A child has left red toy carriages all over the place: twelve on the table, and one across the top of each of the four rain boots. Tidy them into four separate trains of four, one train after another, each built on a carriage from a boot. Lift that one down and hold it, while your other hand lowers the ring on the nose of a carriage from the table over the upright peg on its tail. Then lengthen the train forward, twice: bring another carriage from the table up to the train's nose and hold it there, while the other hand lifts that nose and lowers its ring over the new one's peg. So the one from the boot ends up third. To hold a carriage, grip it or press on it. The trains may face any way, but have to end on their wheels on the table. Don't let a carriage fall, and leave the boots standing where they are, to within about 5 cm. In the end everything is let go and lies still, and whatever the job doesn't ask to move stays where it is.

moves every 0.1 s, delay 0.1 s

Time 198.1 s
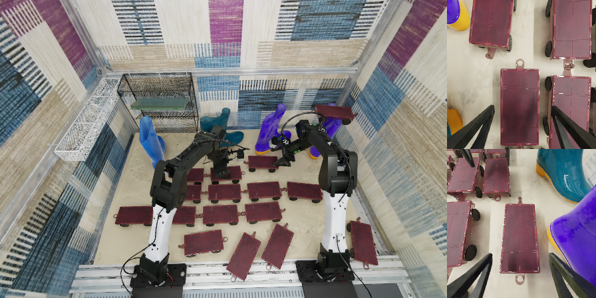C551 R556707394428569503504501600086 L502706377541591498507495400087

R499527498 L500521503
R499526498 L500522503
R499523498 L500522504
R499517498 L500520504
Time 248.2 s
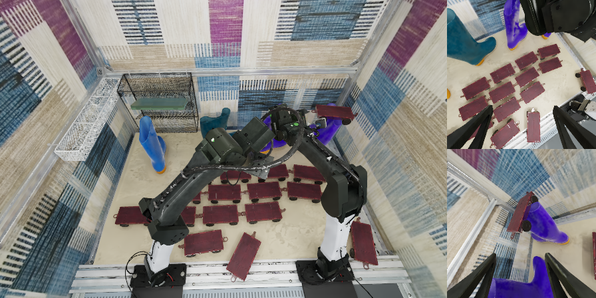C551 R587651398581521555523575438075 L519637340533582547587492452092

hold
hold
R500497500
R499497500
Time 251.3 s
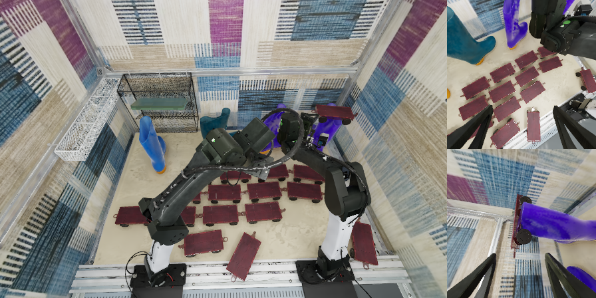C551 R597658404585504552504599486075 L519637339533582546587492452092

R517506517512499502500
R521506519505498500500
R523506521
R523505523499497499500
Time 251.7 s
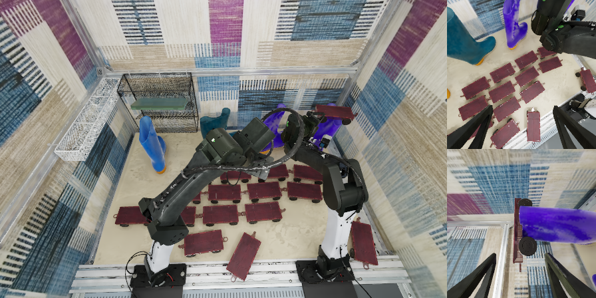C551 R603658408587499550500600502075 L519637339533582546587492452092

R516504521499496499500
R510506518498496499500
R503509514497496498500
R500510511496496498500
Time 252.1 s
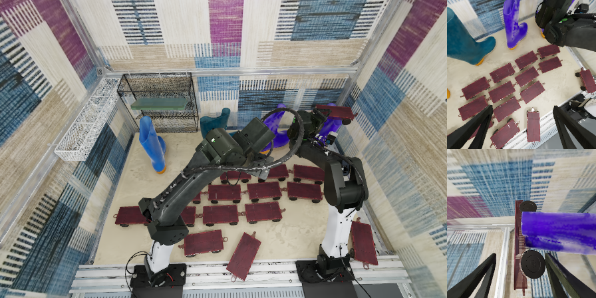C551 R609657411587498549499600505075 L519637339533582546587492452092

R500510509496497498500
R500508508497497499500
R500509508497497499500
R500509508497497499500
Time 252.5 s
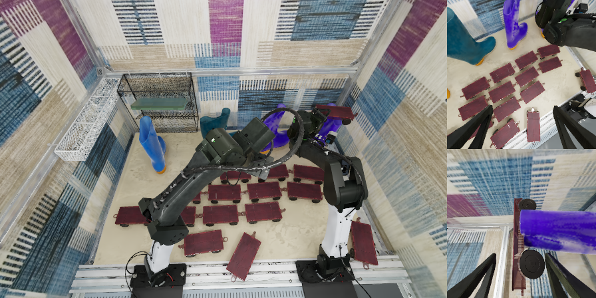C551 R609657412586498550500600504075 L519637339533582546587492452092

R501508507497498499460
R501505505498499499460
R500501502499499499472
R500500501499500499484
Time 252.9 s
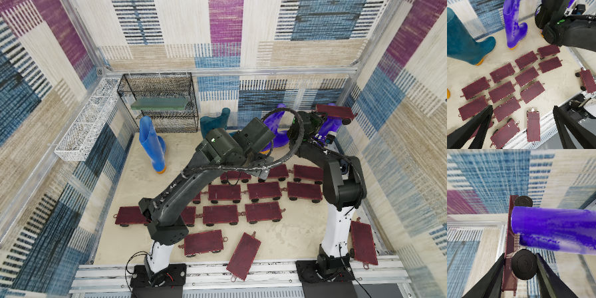C551 R609659414585499552500600502045 L519637339533582546587492452092

R500500500499500500484
R500500500500500500484
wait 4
R500492499
R500484498502500500490
R500468495
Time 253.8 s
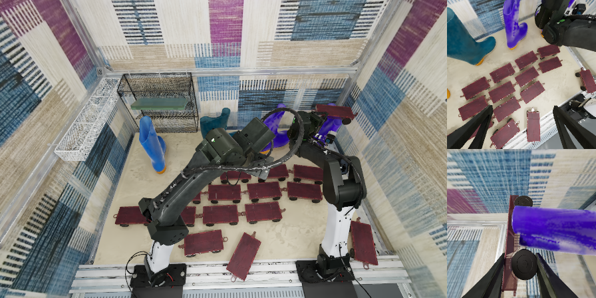C551 R609659414585499552501600501045 L519637339533582546587492452092

R501452492504500501490
R501425480508500501490
R502400466512500502490
R500390448515499503490
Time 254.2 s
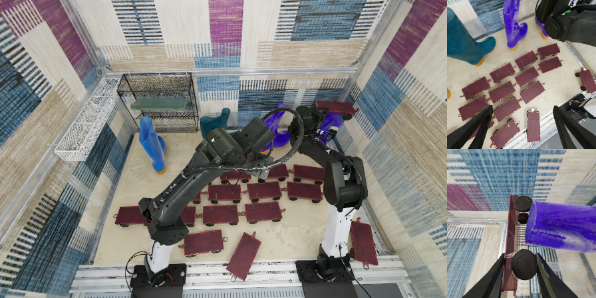C551 R609652414584499554501600500045 L519637339533582546587492452092

R497391436515498503490
R495410429512497502490
R493429430508496502490
R487458438502494501490
